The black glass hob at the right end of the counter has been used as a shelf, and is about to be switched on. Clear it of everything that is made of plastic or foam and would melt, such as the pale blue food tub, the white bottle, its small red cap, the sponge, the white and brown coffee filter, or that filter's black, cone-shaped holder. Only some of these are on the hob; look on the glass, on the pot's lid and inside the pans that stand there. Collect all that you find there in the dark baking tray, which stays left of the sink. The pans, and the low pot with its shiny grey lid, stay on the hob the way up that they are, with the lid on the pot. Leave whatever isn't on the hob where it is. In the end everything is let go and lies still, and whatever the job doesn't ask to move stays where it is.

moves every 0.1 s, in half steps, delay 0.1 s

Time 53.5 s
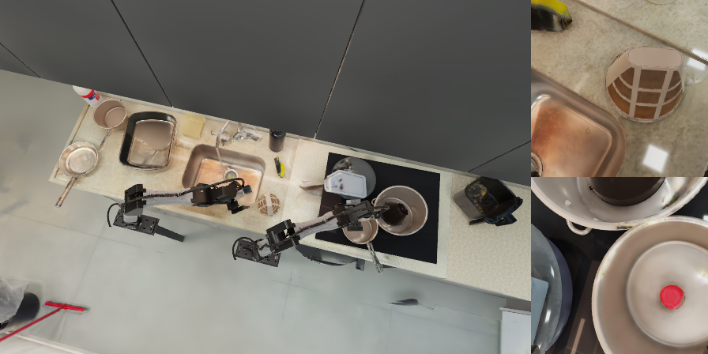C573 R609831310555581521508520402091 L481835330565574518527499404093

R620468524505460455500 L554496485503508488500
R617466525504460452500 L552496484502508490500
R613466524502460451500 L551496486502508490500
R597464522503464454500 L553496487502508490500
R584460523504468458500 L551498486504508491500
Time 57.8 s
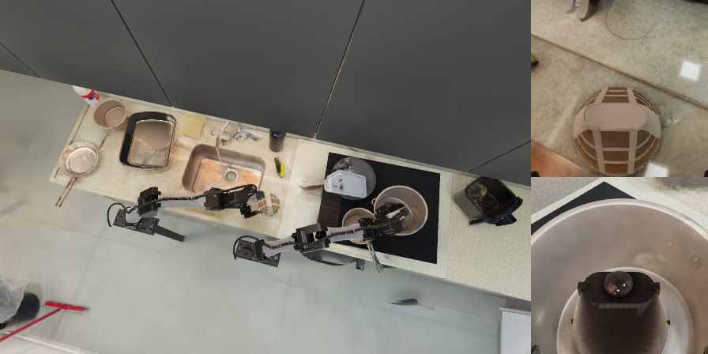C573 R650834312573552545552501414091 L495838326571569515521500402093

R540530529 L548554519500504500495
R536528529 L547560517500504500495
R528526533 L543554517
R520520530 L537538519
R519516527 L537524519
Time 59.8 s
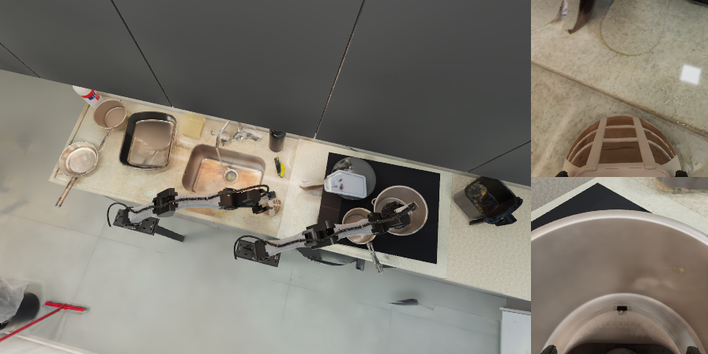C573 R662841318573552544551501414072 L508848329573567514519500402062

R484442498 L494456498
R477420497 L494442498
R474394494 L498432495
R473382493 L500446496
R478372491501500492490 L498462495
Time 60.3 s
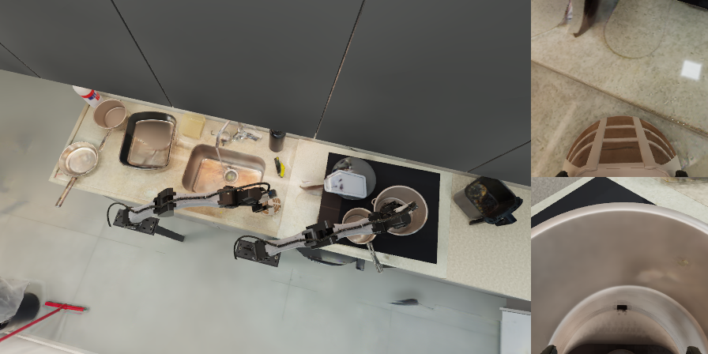C573 R659840318569558543551503414072 L508842329571569514519500402062

R484366491503500486490 L498476495
R488366493502500484490 L498482495
R492378493503500482490 L502478494
R492386493503500482490 L502476494
R492388493503500482490 L504476495
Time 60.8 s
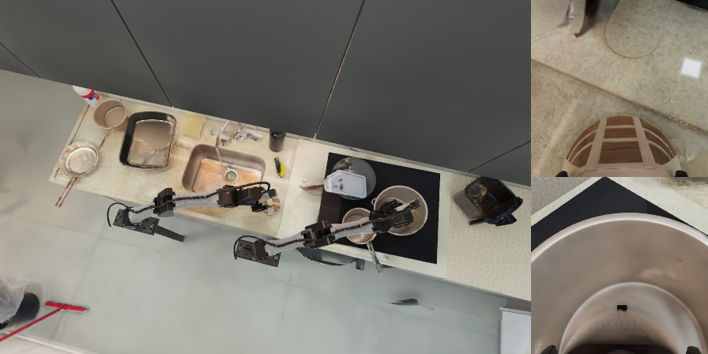C573 R657834318568559543551503414072 L507842329570571514519500402062

R492388493503500482490 L504476495
R494380493503500482490 L504478495
R495376491504500480490 L503478497
R497380492504500480490 L501480496
R495398491503500482490 L501480496
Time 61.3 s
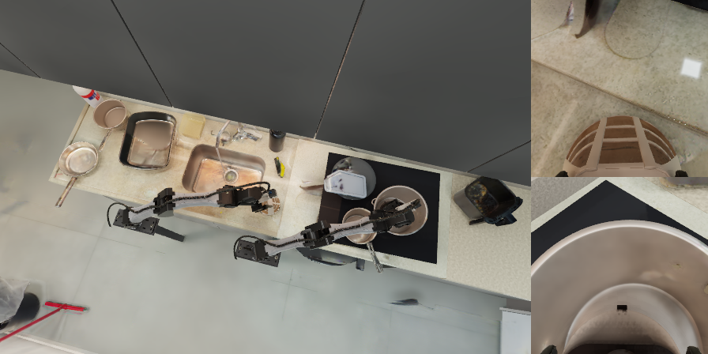C573 R657829318568559543551503414072 L507842329570570514519500402062

R494408493503500482490 L501482496
R497410492503500482490 L501482498
R497410492503500482490 L503482499
R497410492503500482490 L502482501
R496414494503500482490 L500484500
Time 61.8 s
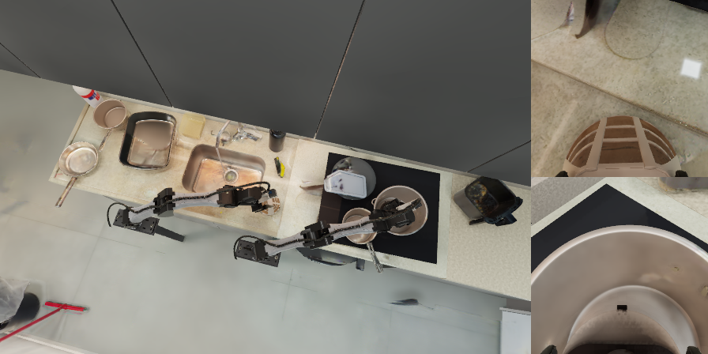C573 R656827318569558543551503414072 L507842329570570514519500402062

R498430495503500486490 L500484500
R500460494502500490490 L501490498
R504496495
R504518500 L500508500
R504526501 L500510500
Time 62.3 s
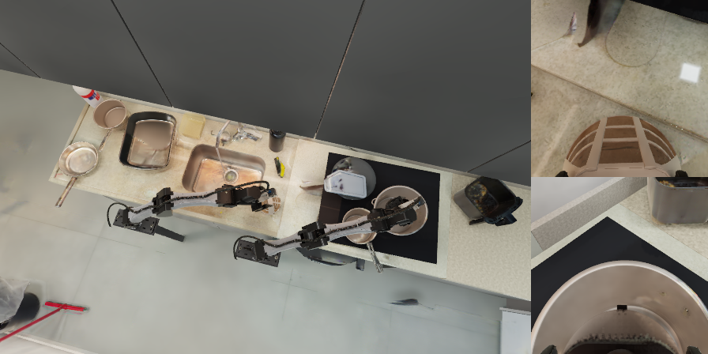C573 R656815318574552544551500414072 L507838329571569514519500402062

R502522501 L500510500
R504518501 L500510500
R502518501 L500510500
R501516503 L500510500
R501514503 L500512500
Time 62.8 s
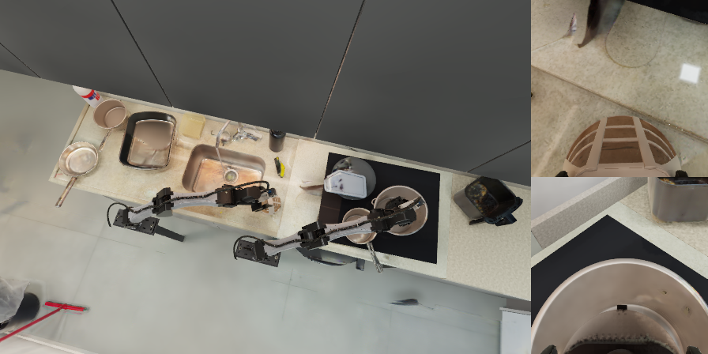C573 R656816318573552544551500414072 L507838329572568514519500402062

R501514503 L500510500
R502512501 L500510500
R502510501 L500510500
R485504494500504506490 L487492506
R467498487501510509490 L477472510
R450490480501516513490 L462448515501498503490
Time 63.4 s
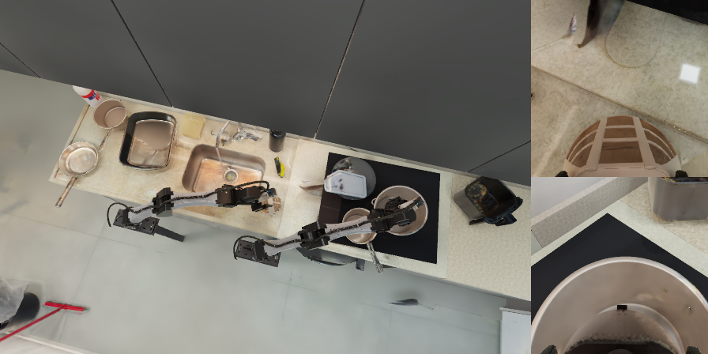C573 R655821317571555544551502414072 L507839329571569513519499402062

R441452474503520508490 L451418521503496499490
R450406474505522498490 L448404527503494497490
R443402475505522498490 L444402531503494499490
R441416476504522500490 L442414531502494501490
R435440478504522506490 L439432529500494506490
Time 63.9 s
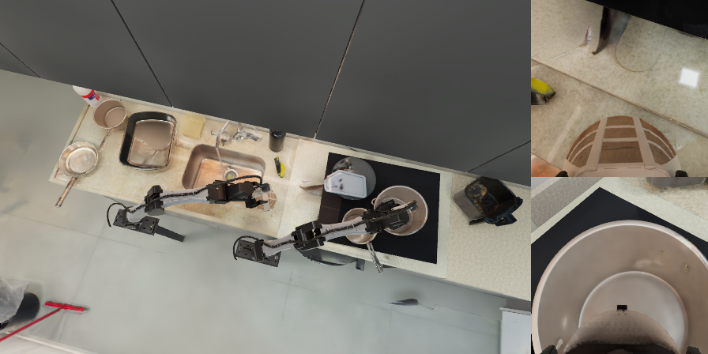C573 R645818313571559538543506410072 L500823332573566515521499402061

R427448477503524510490 L430440530501494509490
R419450476503528510490 L427440531501494509490
R431452479503524508490 L437454522501494507490
R425448478501526507490 L434454525500494506490
R419446476501528507490 L429458526500494506490
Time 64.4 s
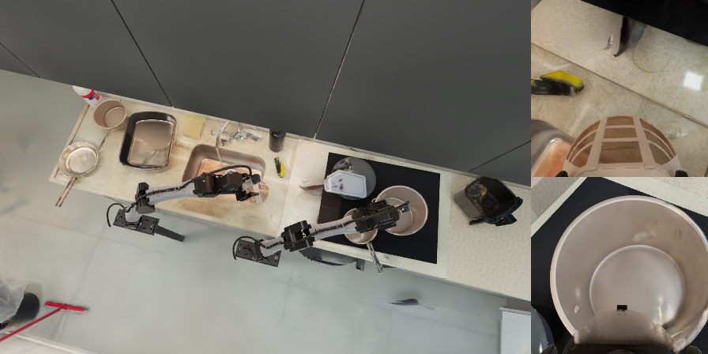C573 R634813311571563530533509406072 L490810337573566518525499403061

R403458474501530513490 L418460532499492508490
R394456475501530513490 L412458538500490506490
R395458477500532511490 L409458539500490504490
R393466476500532511490 L408464536500490504490
R392474478497530512490 L408476536500488504490
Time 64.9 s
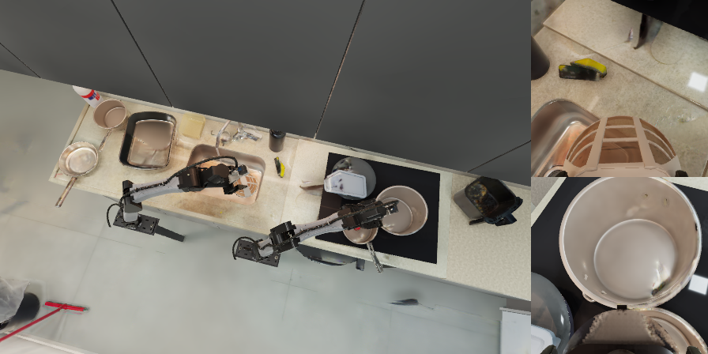C573 R617809309569569521519511402072 L476802344571567523531499405061

R394480479497530512490 L406484536500488506490
R394482479496530509490 L406492536500488506490
R393484481494528509490 L407494538500486504490
R392486480493526508490 L407500538500486504490
R394484479493526506490 L410500537501486503490
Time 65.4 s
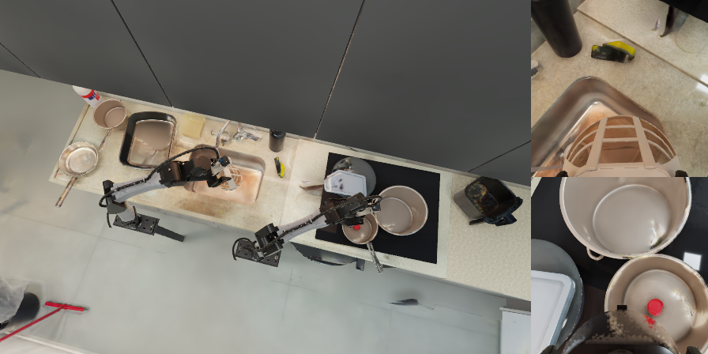C573 R598808311567573513509510401072 L458799351567568529540499408061

R395486477491524505490 L412498538501486503490
R395488477492524503490 L413498539502484501490
R395490477491520501490 L415496539502484501490
R395490477489518500490 L413498539502484501490
R398490476490516498490 L415498539502482501490
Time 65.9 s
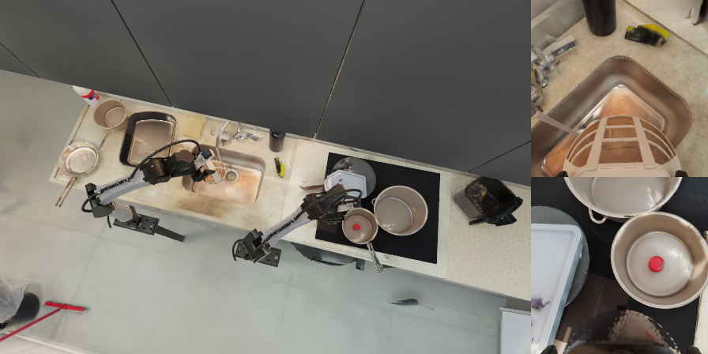C573 R579807314565575508504507400072 L441799359563568536551499414061

R401488478488514497490 L414502537502482501490
R402492476489512496490 L415502535501482503490
R404492476487510495490 L414504537501482503490
R405494475488506493490 L414504537501480503490
R406492475487504488490 L411510533500480504490
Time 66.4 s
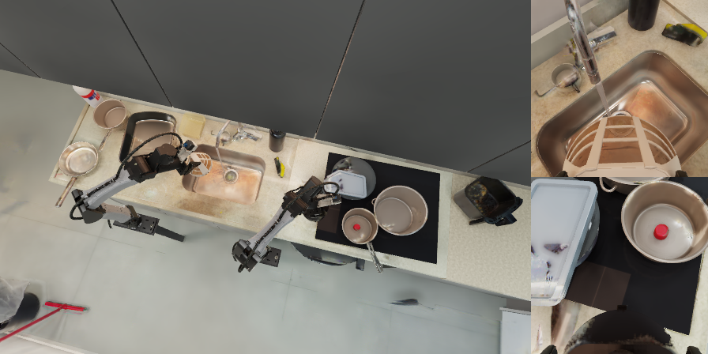C573 R560806318566575508508504400072 L424797367559567546563499422061

R411496475488500487490 L412510531500478506490
R413498476489498485490 L412510531498478506490
R420504479490494483490 L409514533497476507490
R423508482492492482490 L407518532497476507490
R429514484493490480490 L408522530495476507490
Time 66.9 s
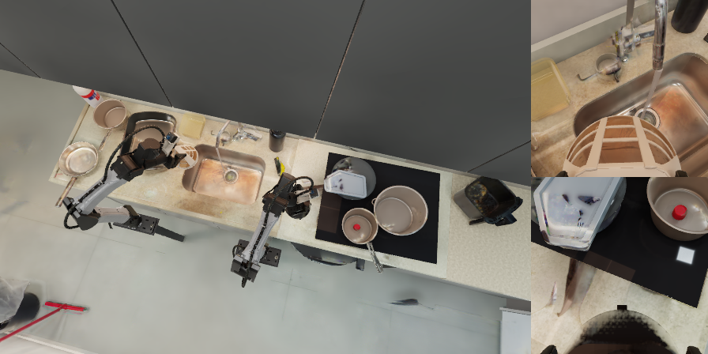C573 R541809322568571516522501402072 L407797375550566556575498434061

R436516487496488479490 L409524528495476507490
R443522492498488478490 L412530527495476507490
R449526497501490477490 L414536526495476507490
R455528504505490476490 L419544526495476507490
R461530510510492476490 L422548527498476506490
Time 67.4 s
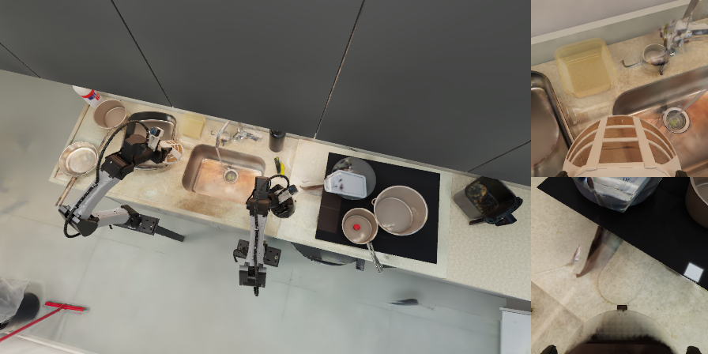C573 R525818326569567527540496409072 L390801382538568563587498450061

R466532514512494475490 L428550529500478504490
R469532518516494476490 L430552530501478503490
R472530521515496478490 L435552532504480501490
R475530524515498478490 L441556530504480501490
R484522519515500480490 L448560529506482502490
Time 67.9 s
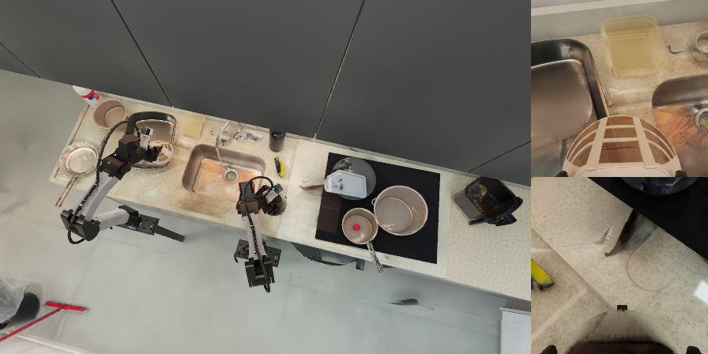C573 R514829332569561538551496414072 L375813387526570567594499465061

R490514513516502483490 L452562528506484500490
R500506506515504484490 L451562530506484500490
R502504505513506484490 L451562530506484500490
R504510501509506484490 L456556530508486501490
R505512498507506483490 L458558529506488500490
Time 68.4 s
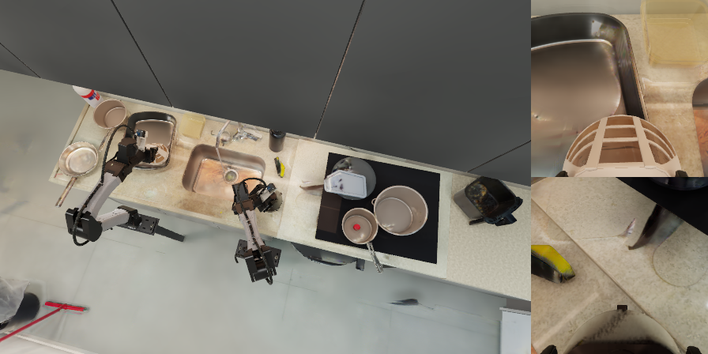C573 R509836336569558544554499416072 L365827390517570570597499477061

R507514494507506483490 L466552525506490502490
R509514495509506484490 L474544522504492501490
R511514494506506485490 L484534519504496501490
R513514494506506485490 L483534517504496501490
R514512493505506487490 L484538513
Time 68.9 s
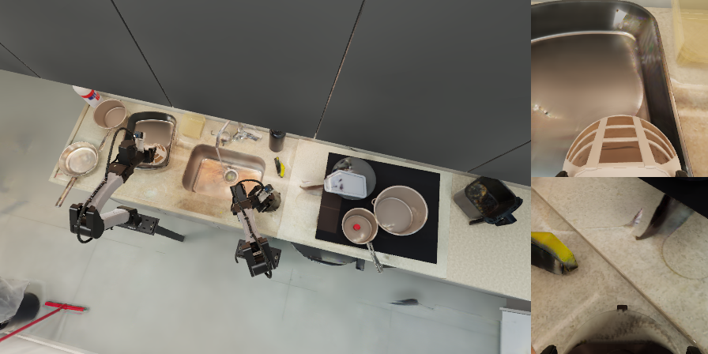C573 R508843337570556545555499416072 L360835394513568572599498483061

R514512491505506487490 L486542509501498503490
R514500491505506487490 L489542506
R513494488503506488490 L489540506500498504490
R514494486500506489490 L491530505
R513494484498504488514 L491528505
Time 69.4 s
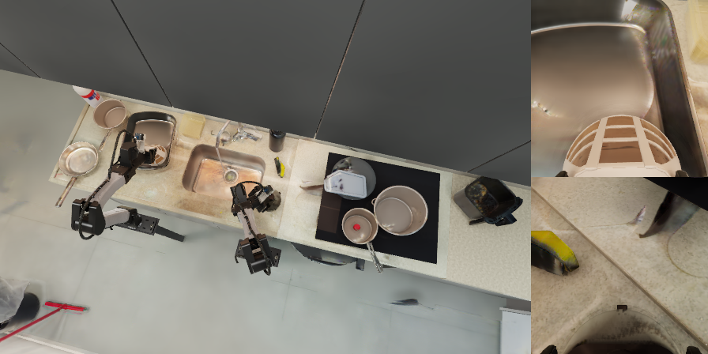C573 R508845337570554546554501416072 L359842394512568572599498485061

R513494484498504488511 L492526503
R513494484498504488510 L491532501
R512492486498504488500 L491530501
R512492487499504491511 L491528501
R508494490498502495511 L491526501
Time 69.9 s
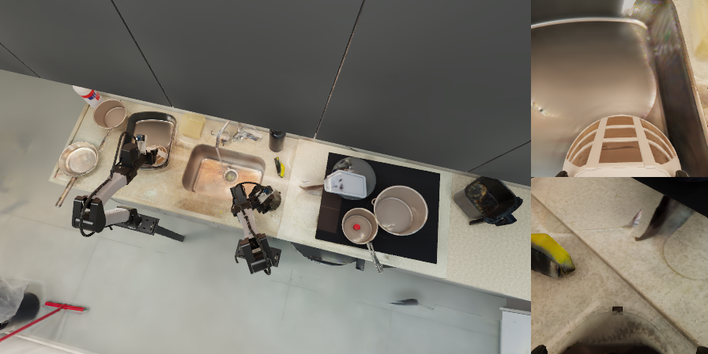C573 R509845336573551545553500415087 L359845395512568573599498485061

R505498493499502497506 L492528499
R501498496 L490528498
L490522498
L492518499
L492516499497500503515
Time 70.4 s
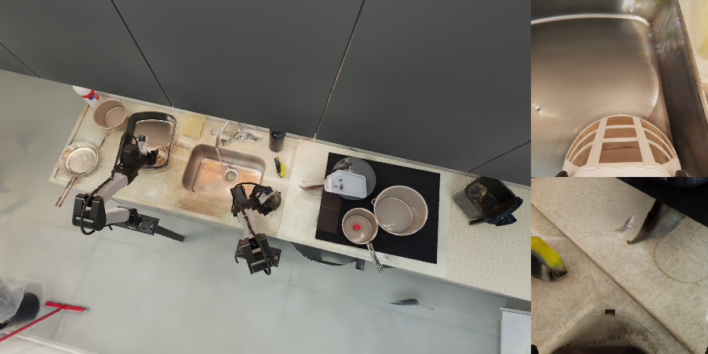C573 R510844335574551544552498415093 L359846395512567573599498485061

L491518496497500503515
L491518494496500505529
L494518493494500504516
L494518493494500504508
L495512496
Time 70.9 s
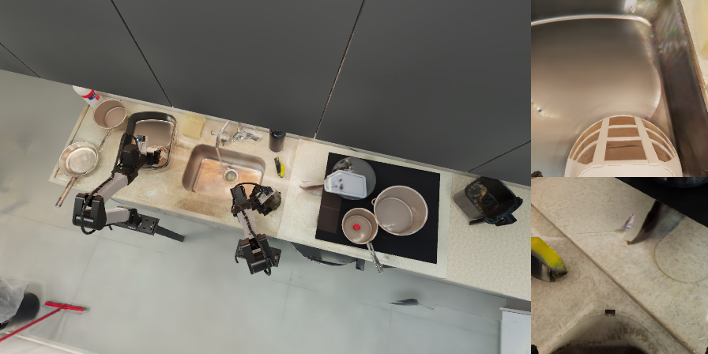C573 R510844335574551544552498415093 L358847395512567573599499485090

L495508496
L497504497
L499504497
L499504497
L499504497
L499504497
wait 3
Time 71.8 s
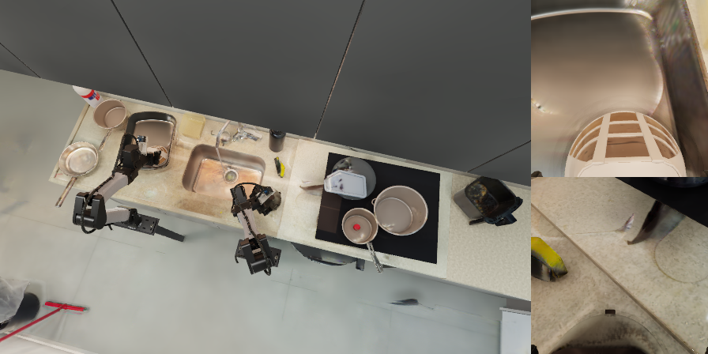C573 R510844335574551544552498415093 L358848395511568572599500485090

hold
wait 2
R487492495 L498488488
R476484486499502504500 L496478477
R458470475 L496458457
R451458465 L496440447
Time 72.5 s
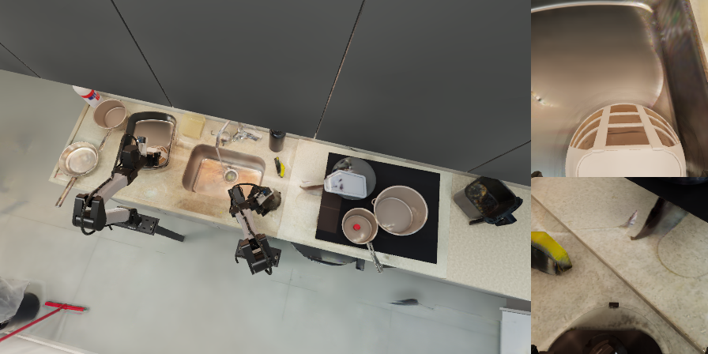C573 R506842335572552546554500416093 L357847392511569571599500485090

R473446455497510497500 L515444437503506499500
R502440442496516494500 L533460434498514499500
R540430443495522491500 L551482443496518500500
R559424448497524492500 L555498453493520501500
R565424457498524495500 L550502466496516500500
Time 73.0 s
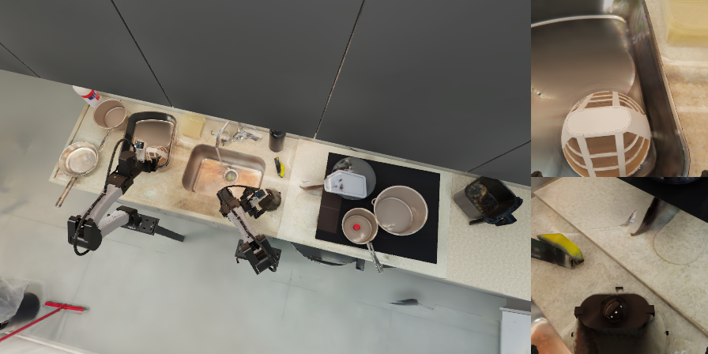C573 R502831329572553544549505413093 L364838382518567572597500475090

R570424461498524495500 L551498471498516499500
R566426464494524493500 L554492474503516499500
R561432466493522495500 L552490478503516499500
R561432466489522496500 L561488477503518497500
R564434463486524497500 L567488473503520497500
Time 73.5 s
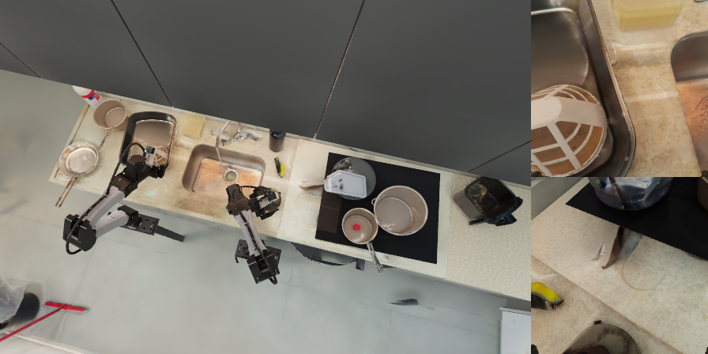C573 R513817324578553533532511406093 L375839376527569567592501462090

R570438461483528500495 L578486471505522498500
R568446458481530505495 L582486473506522496500
R570460455476530512490 L582482477506522496500
R569470457472530517492 L583474482507520492500
R568484458469530524486 L588466484510520491500
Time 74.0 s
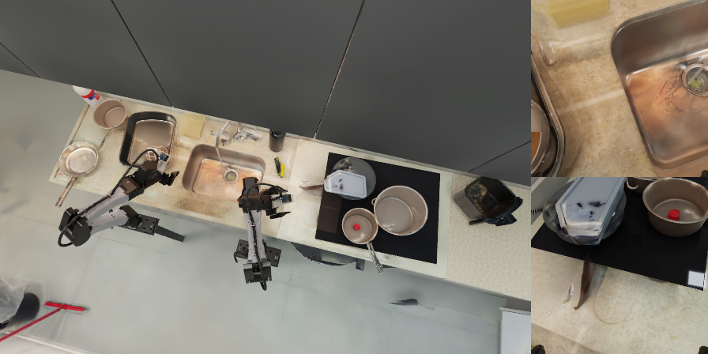C573 R529805318582556511506510401081 L390842368538571559583502444090

R568492460468528530490 L594456486512518487500
R567504462471524536483 L598452488512518486500
R565510461473520541488 L597452489513516484500
R565514468478514543484 L596454487512514486500
R565514472485510543490 L598454486510514485500
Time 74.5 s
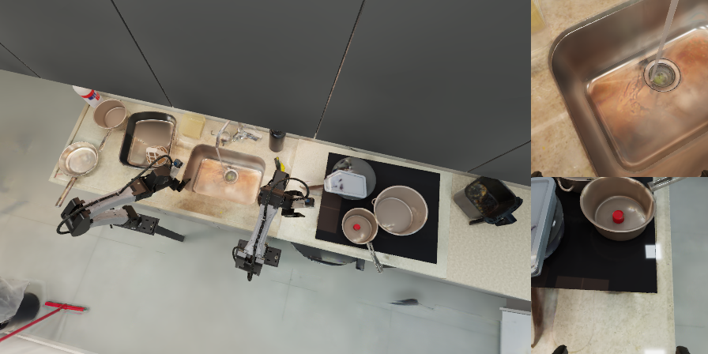C573 R545803309570570484480497402056 L406842361547571553573503432090

R567514479490504541489 L598452486510512485500
R568514486494500541494 L598454486509512482500
R572514492498496538494 L599456484509510482500
R574514498500492537500 L600456482509510484500
R575514502504488534500 L603456481509508484500
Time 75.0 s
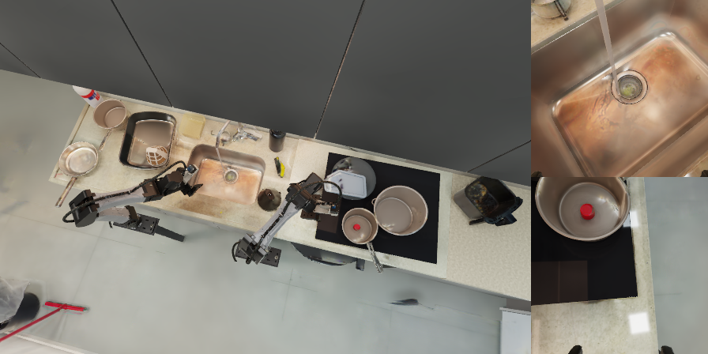C573 R561804303552582475471490405043 L422841355554570548564503423090

R576512505507484531500 L603454481509508484500
R576518505509482527500 L601456480507506483500
R576524505509480527500 L599458479507506483500
R575536506510478523500 L600460477505504483500
R576542509511476522500 L600460476505504483500
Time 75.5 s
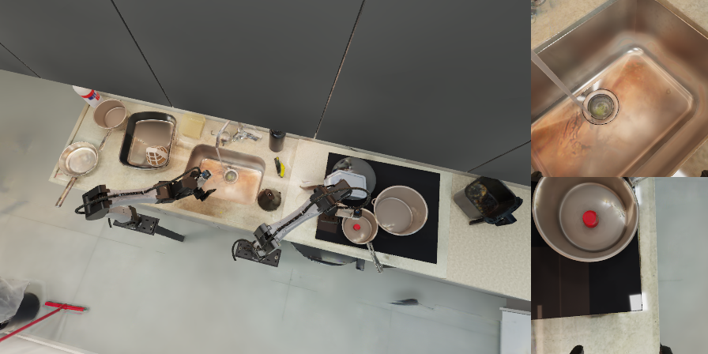C573 R578806301540589481475490404043 L439840349559568545558504418090

R572554509511476520500 L600460476505502483500
R573558512514476514500 L601460474504502484500
R570566513513476512500 L599462473504502484500
R568572514513478510500 L599464473504502484500
R564580513512478507500 L595468472503500486500
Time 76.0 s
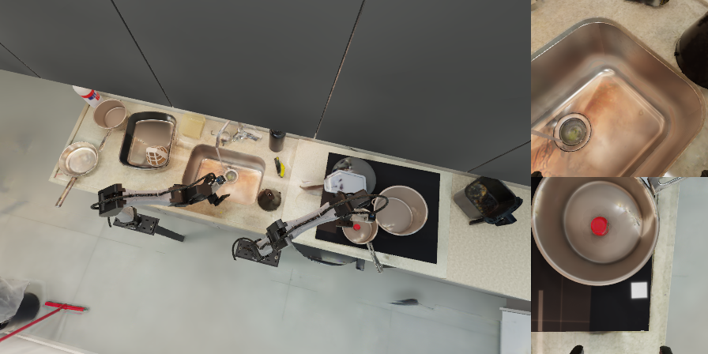C573 R590816300533594488484493402043 L457838343563565543554503416090

R560588511512478509500 L595470472503500486500
R556586510510480508500 L594470471503500488500
R558582510510480506500 L590472469502498490500
R550570509511482504500 L585476472501498492500
R540560507509484504500 L581480470501498492500
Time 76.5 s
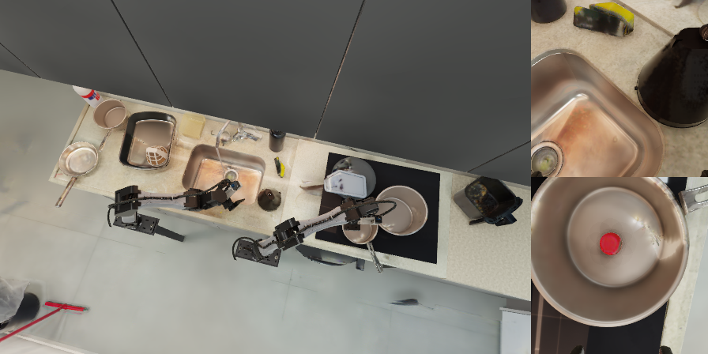C573 R599829300530595494492497400043 L474836337567561542552502414090

R534550507509486504500 L565484477500498494500
R531548508507488503500 L553486480500496494500
R530552506507488505500 L543484485501496496500
R528554505507488505500 L541484484502496494500
R527554502507488505500 L541484484500496494500
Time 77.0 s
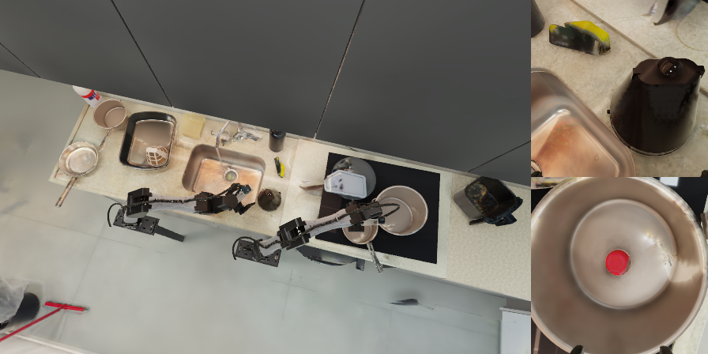C573 R604835301530595498496499400043 L485836334568560542551502414090

R525554502509488506500 L539486483
R527554502509488506500 L541486484
R527554502507488505500 L541486484
R520546504506490507500 L529486486
R517542505507490505500 L525488486
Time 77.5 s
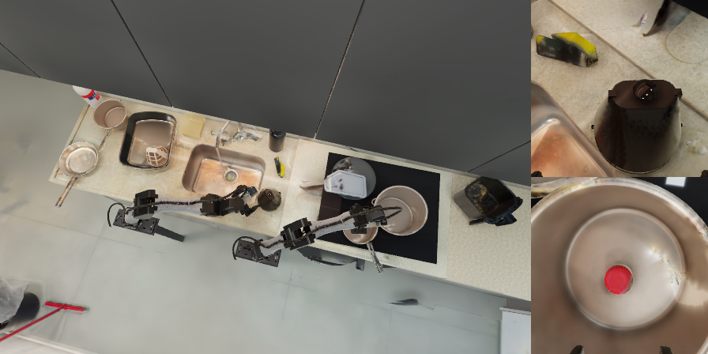C573 R607841300529596501500501400043 L491835332569559542552501414090

R517536505507492505500 L522490487
R520534504506492502500 L529488488
R516532502506492502500 L522490487
R514526503506494502500 L522490487
R510520502506494502500 L522490487501498496500
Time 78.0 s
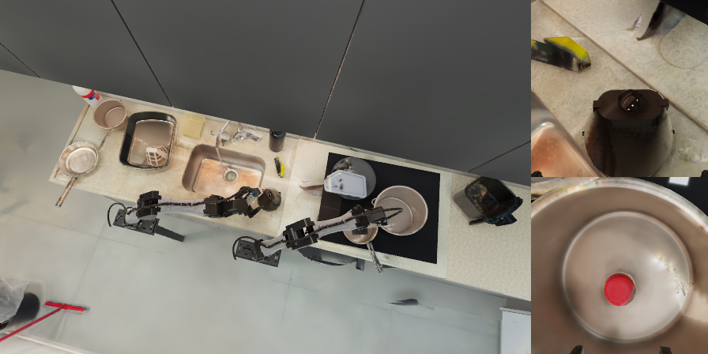C573 R609844300528596502502502400043 L494835330568560542552502414090

R508520501505494504500 L526486489502498494500
R508520501505494504500 L522488487500498494500
R507520503505494504500 L517488490
R507518503503496503500 L514488491
R506508502 L511488494
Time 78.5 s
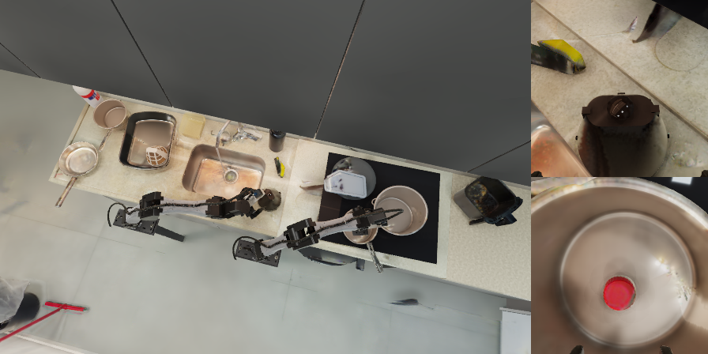C573 R609847300526597503503503400043 L496835330569559542552502414090

R505498504 L511488494
R506492502 L511488494
R504492501 L511488494
R503496499 L509488493
L506494496
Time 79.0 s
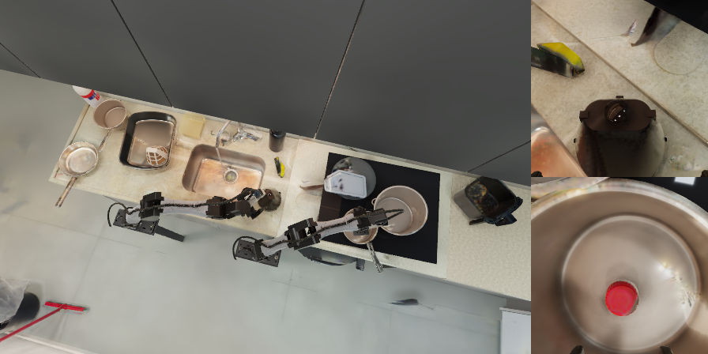C573 R610846300527596505504504400043 L497834329569558543552501415090

L503498499
hold
hold
hold
hold
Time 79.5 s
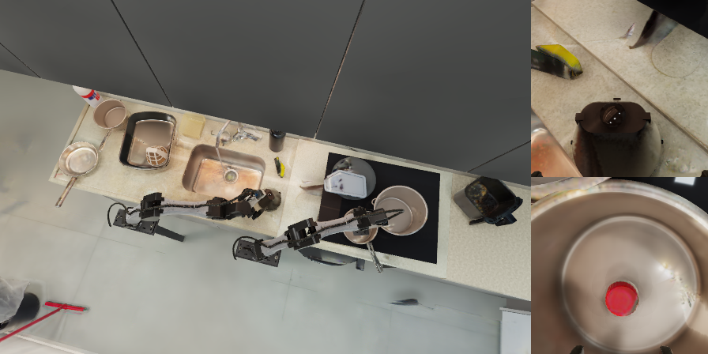C573 R610846300527596505504504400043 L497834329569558543553500415090

hold
R497518501502498501500 L510508508
R496534500504494501500 L520518515
R497552501504494501500 L530532521
R496562500503492503500 L536544529
R503560503502494501500 L534540533
R509560506 L533530530
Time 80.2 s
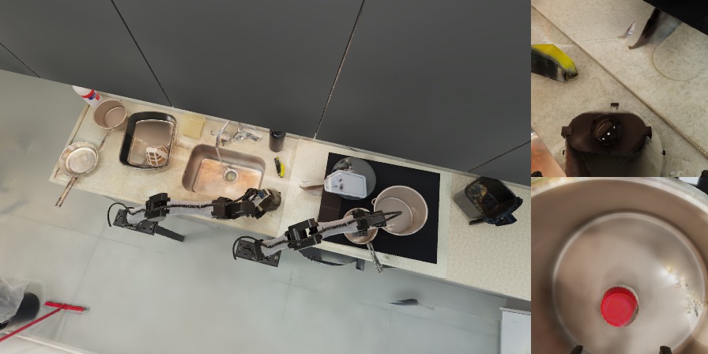C573 R610853300526596507506505400043 L503841332568558544554501416090

R509560506 L532516522
R509560506 L531508515501506498500
R507554505 L526508510501508498500
R502548505 L520516510500508500500
R499536504499498502494 L512516507499506502492
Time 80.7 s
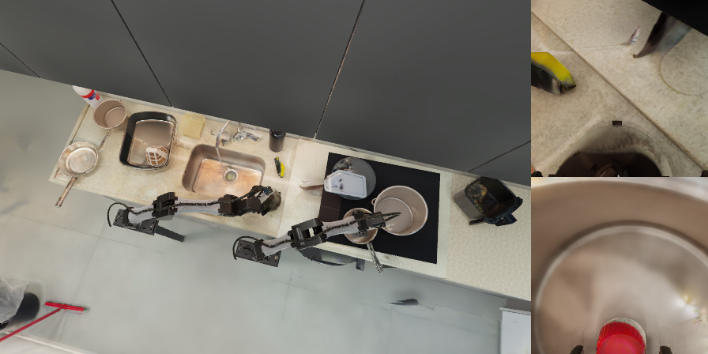C573 R613861301527596507507505400043 L508843335569557544554500416090

R495526502499498502494 L509510506499506502492
R491520501499498502460 L506504502499506502460
R488520502499498504463 L502500501499506502460
R487520501499498504472 L502502501499504502460
R487520501498498506472 L504502501500504500460
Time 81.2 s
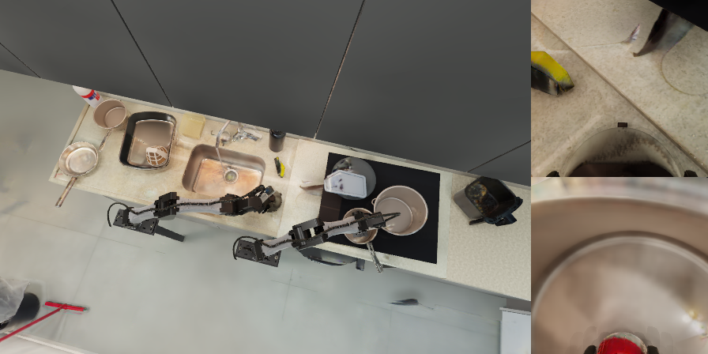C573 R614862301529596507507506400029 L509845336569558544553501415071

R486520498498498506472 L502502501500504500460
R486520498500500506490
R486520498500500506490
R486520498500500506490
R484506498500500506490 L500492500
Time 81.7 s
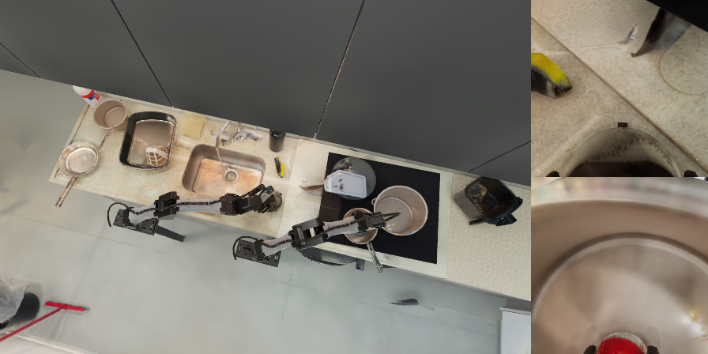C573 R614862301529595508507506400029 L509845336570558543552501414071

R483494500500500506490 L500482500
R481468499500500506490 L500462500
R477442497500500506490 L500442500
R478416496 L500430500
R484388498 L499432502
R496386500 L496454500
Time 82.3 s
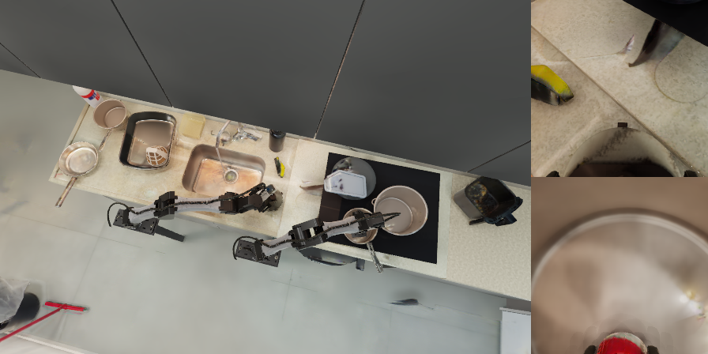C573 R611859300523597506507505400029 L510837336570557542551500414071

R497398501503500493490 L493472501
R494416500502500494490 L493486501
R492430499 L493488501
R496434500 L496486500
R497432501501500492490 L497484501
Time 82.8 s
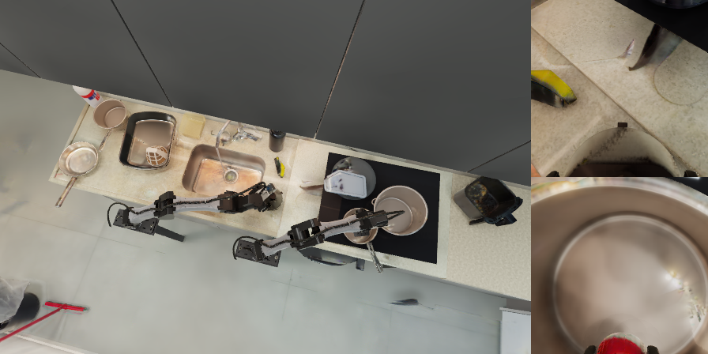C573 R611851300522597506507505400029 L509836336569559542551501414071

R501436503502500490490 L497484501
R502440501502500490490 L499482502
R504442501502500490490 L499482502
R506440502503500488490 L499482502
R507440503503500488490 L499482502
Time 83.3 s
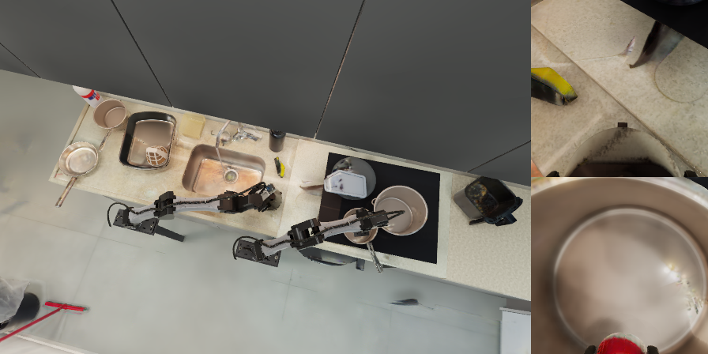C573 R610851300521598506507504400029 L509836336569559542551501414071

R506442502504500489490 L501482503
R507446503504500489490 L499482502
R504464501503500493490 L500482500
R500488500 L500484500
R497508501 L499484502
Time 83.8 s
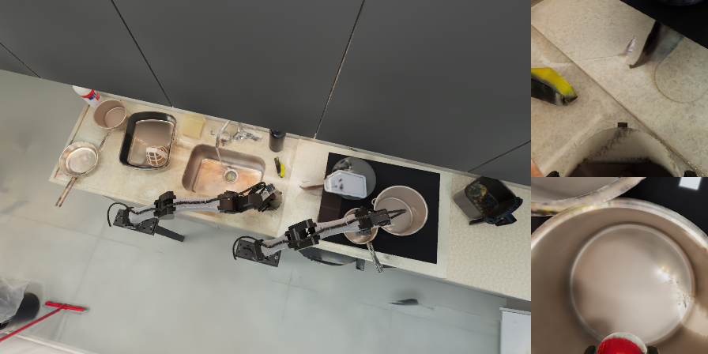C573 R611841300528596507507506400029 L509836336569559542551501414071

R496514500 L499484502
R497514501 L500486500
R500512500 L502492501
R500512500
R500512500
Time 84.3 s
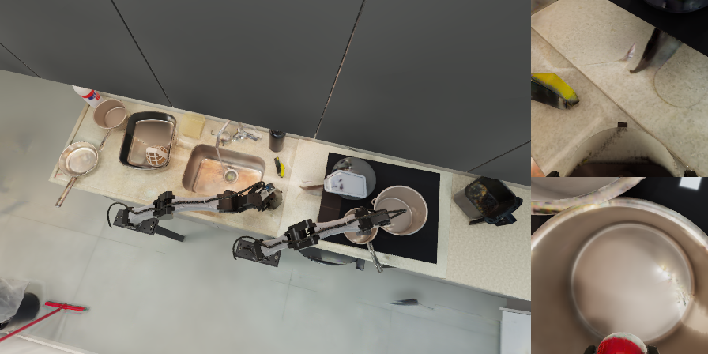C573 R611842300527596507507506400029 L509833336570558542551501414071

R500512500 L500506500
R500512500 L500508500
R500512500 L500508500
R500512500 L500508500
R500510500 L500508500
R500508500 L500508500
R500504500 L500506500
